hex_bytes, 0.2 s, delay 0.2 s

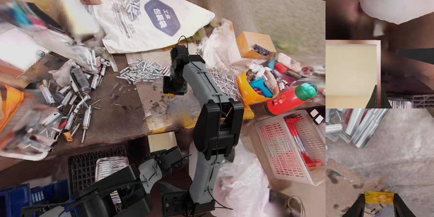R 173 675 317, 0 100 3, 100 0 -2, 43. L 170 792 13, 37 93 6, 20 -1 -98, 3. Camera 700, 19 93 32, 98 -20 0

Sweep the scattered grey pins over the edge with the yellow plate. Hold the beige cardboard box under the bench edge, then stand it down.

77580181C7FD7EC805A3C800800800800800800FFF
